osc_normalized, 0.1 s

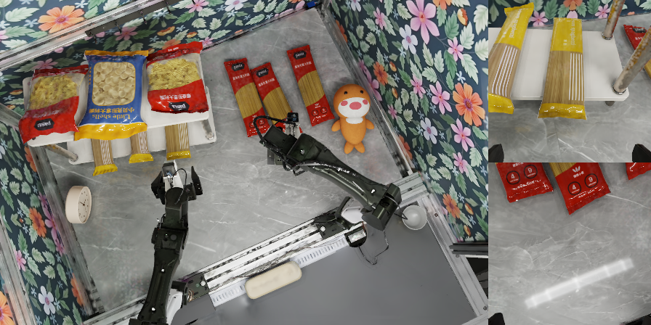R 251 -193 218, 22 -9 -97, -42 -91 -1, 94. L 334 141 208, 81 -25 -54, -27 -96 4, 95. Camera 51 44 1524, 17 -7 -98, -41 -91 0

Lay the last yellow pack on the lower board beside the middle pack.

[0.000, 0.000, 0.000, 0.000, 0.000, 0.000, -1.00, 0.000, 0.000, 0.000, 0.000, 0.000, 0.000, -1.00]
